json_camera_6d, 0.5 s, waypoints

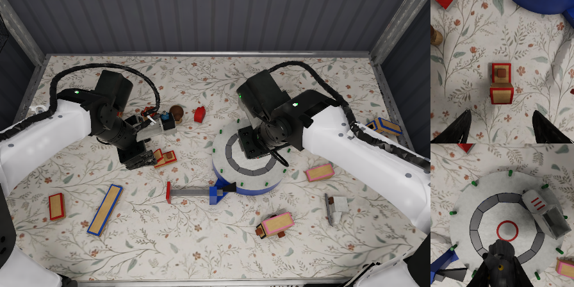R 92 1 667, -13 16 98, 94 -31 18, 25. L -166 19 710, 34 34 87, 34 82 -46, 68. Camera 709, 2 -49 -87
{"right": {"position": [0.092, 0.001, 0.667], "rotation": [-0.328, -0.938, 0.114, 0.936, -0.305, 0.176], "gripper": 0.025}, "left": {"position": [-0.166, 0.019, 0.710], "rotation": [0.875, -0.454, -0.166, 0.340, 0.822, -0.457], "gripper": 0.068}}

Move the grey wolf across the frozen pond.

{"right": {"position": [0.095, -0.011, 0.685], "rotation": [-0.327, -0.941, 0.088, 0.934, -0.307, 0.184], "gripper": 0.000}, "left": {"position": [-0.166, 0.018, 0.710], "rotation": [0.873, -0.460, -0.163, 0.348, 0.821, -0.453], "gripper": 0.068}}
